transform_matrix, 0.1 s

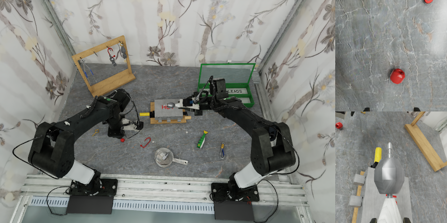R 336 -64 178, 19 87 -46, 87 6 49, 24. L 233 218 76, 2 0 -100, -100 -7 -1, 38. Camera -149 -6 903, 53 0 -85, 3 -100 1
right matrix: -0.455 0.869 0.194 0.336 0.495 0.065 0.867 -0.064 0.741 0.490 -0.460 0.178; gripper: 0.024
left matrix: 0.066 -0.998 0.015 0.233 -0.998 -0.066 -0.002 0.218 0.003 -0.015 -1.000 0.076; gripper: 0.038

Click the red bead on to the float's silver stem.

right gripper: 0.000
left matrix: 0.077 -0.997 0.006 0.229 -0.997 -0.076 0.003 0.220 -0.003 -0.006 -1.000 0.076
